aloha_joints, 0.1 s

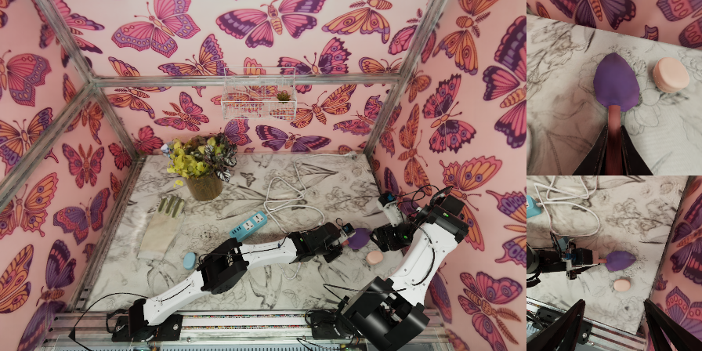R joints -46 72 71 -76 -24 -63, 211 -425 200, 44 15 -88, 33 -94 1, 78. L joints -69 155 127 -11 0 -1, 255 -341 16, 29 -73 -62, -93 -37 0, 18. Camera -120 -58 888, 63 0 -77, -1 -100 -1
[-1.202, 2.712, 2.222, -0.191, -0.002, -0.015, 0.19, -0.806, 1.256, 1.233, -1.328, -0.418, -1.099, 0.82]

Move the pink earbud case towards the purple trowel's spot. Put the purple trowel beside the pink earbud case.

[-1.200, 2.733, 2.237, -0.189, 0.003, -0.010, 0.00, -0.805, 1.261, 1.227, -1.329, -0.422, -1.095, 0.83]
